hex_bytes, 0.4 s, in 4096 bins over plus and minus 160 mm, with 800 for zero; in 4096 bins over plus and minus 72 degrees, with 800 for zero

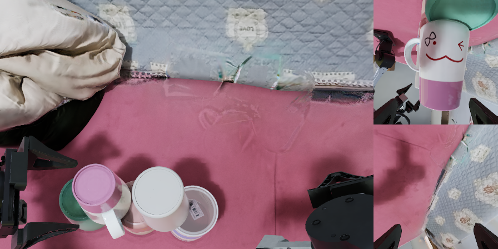R 190 445 72, 20 76 62, -34 -54 77, 92. L -166 521 110, 84 53 10, -17 9 98, 92. Camera 744, 0 92 38, 100 0 0

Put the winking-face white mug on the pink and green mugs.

8008008008008008000006FA89F6D78B79A4B11000
